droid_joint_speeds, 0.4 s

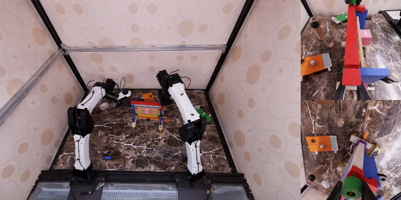R joints 23 121 138 -93 0 96, 395 -134 240, 21 10 -97, -93 -28 -23, 28. L joints -11 127 118 -73 60 81, 419 83 197, -8 -86 -50, -100 9 0, 20. Camera -121 -72 885, 64 2 -77, 2 -100 -1

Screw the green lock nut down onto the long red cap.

[0.00, -0.01, -0.04, 0.03, 0.01, 0.47, 0.73, 0.00, 0.00, 0.00, 0.00, 0.00, 0.00, 1.00]
